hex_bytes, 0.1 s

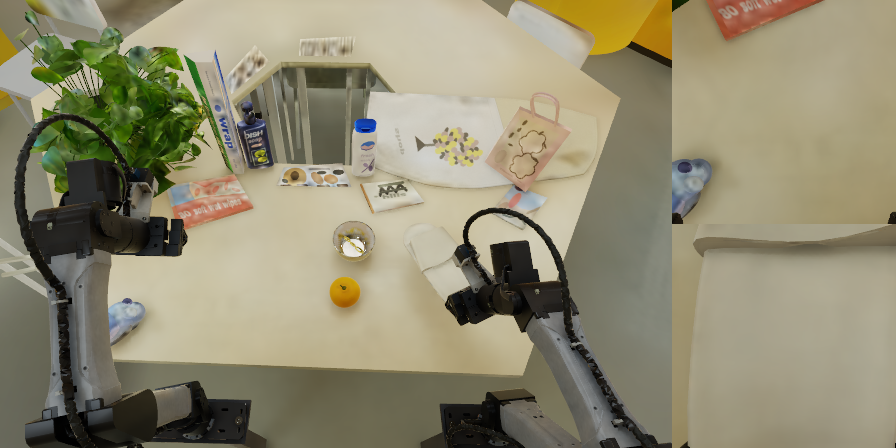R 271 808 325, -20 90 38, 91 3 42, 82. L -335 637 376, 1 89 46, 100 0 -3, 93. Camera 945, -1 84 54, 100 1 0

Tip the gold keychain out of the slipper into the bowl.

7A984E8997D683983B2F8800800800800800800000
